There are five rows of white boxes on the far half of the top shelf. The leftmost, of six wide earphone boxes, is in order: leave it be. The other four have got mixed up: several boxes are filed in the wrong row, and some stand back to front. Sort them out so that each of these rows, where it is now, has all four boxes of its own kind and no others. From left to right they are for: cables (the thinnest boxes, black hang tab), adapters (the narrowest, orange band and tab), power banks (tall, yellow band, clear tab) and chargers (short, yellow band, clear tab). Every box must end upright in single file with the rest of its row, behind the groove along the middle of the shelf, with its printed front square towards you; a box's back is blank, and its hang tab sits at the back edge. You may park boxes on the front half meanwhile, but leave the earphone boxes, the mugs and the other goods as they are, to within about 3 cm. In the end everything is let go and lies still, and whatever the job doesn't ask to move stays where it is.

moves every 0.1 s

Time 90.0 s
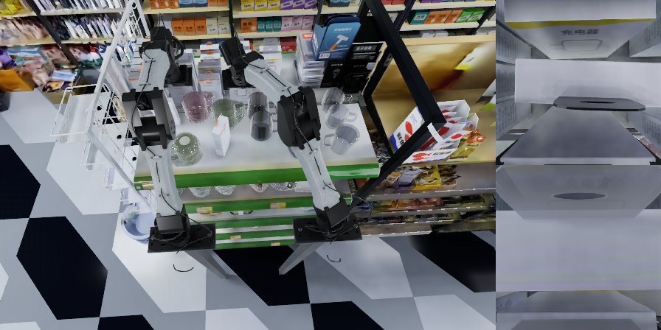C562 R494682438495580560600501507083 L435682435501591541600497504079

R500499500500500500488 L500499500500500500488
R499499500500500501494 L500499500500500500488
R499499500500500501494 L500499500500500500494
R500499500500500500494 L500499500500500500494
R500493500501500500504 L500493501500500500494
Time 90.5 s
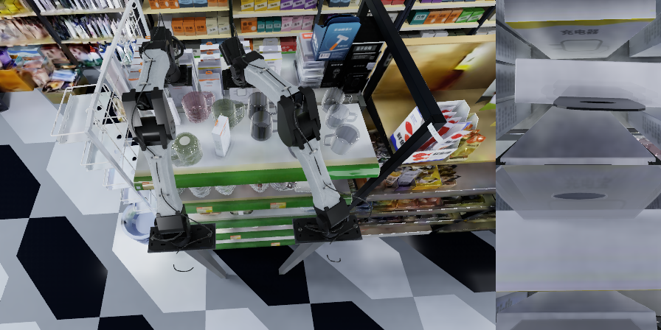C562 R494682438495580560600501507082 L435682435501592540600497504078

R500487501 L500488502500500500504
R500476500503500501500 L499477504502500500500
R498465500505500501500 L499468505505500500500
R497452500508500502500 L499459502508500500500
R497438499512500502500 L500455498509500500500
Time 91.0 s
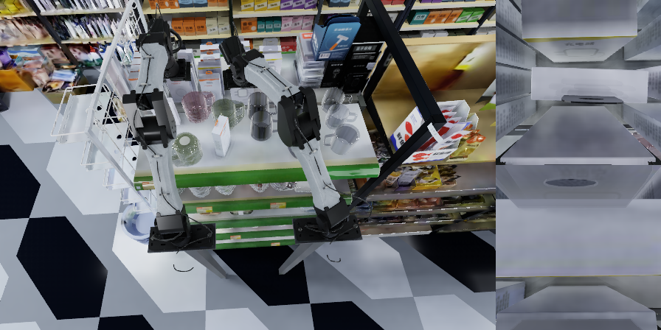C562 R495681437496581558600500507083 L435677435501592540600497504078

R498425499516501503500 L499447493511500500500
R499411497519501503500 L498432492514500501500
R499399493521501503500 L498418489517500501500
R498398490521500503500 L498413487518500501500
R500405480518500502500 L498414481518500500500
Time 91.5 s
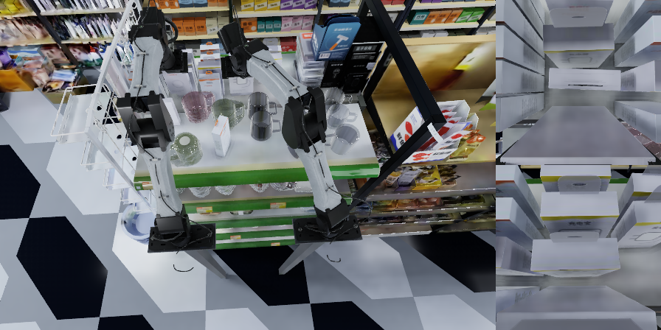C562 R494662435495573568600502506083 L435662433500587549600498503078

R502410471514500501500 L499417475516500500500
R523421471509500500500 L498422461513500500500
R541429476505501501500 L495429451510501500500
R559443489503501502500 L487443441504502500500
R571458500500501502500 L479457435499503500500
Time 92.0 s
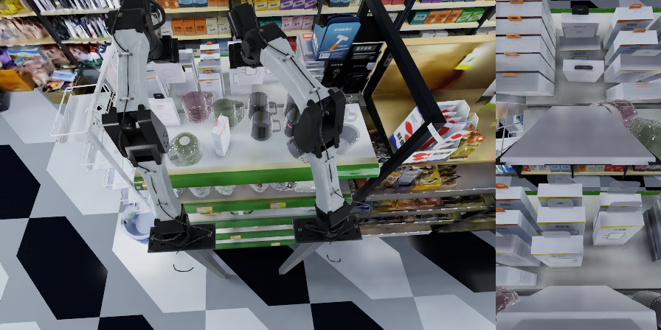C562 R506645428496573569600501504083 L434639418500583555600498503078

R570475513499499501500 L473471435495505500500
R560487518499497500500 L473479436494507500500
R533497528503495501500 L480501450495507500500
R511507538506494501500 L488518464497507500500
R497522539504494500500 L498537478497506500500
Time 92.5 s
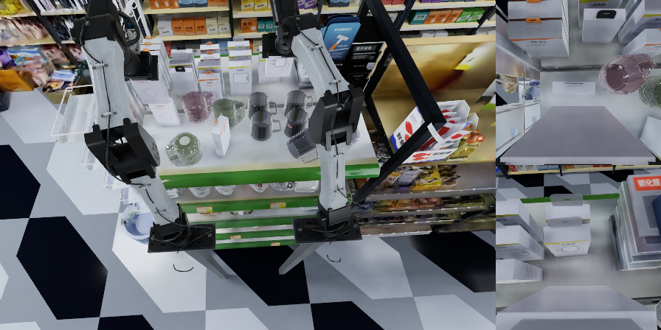C562 R528649440498575567600502501083 L424641399501589545600498501078

R491532531501494500500 L502546488497505499500
R493528525500496500500 L503548492498503499500
R495522523501497501500 L503546492498502499500
R498521522501498500500 L503541491
R499519523502498501500 L503538491501502500500
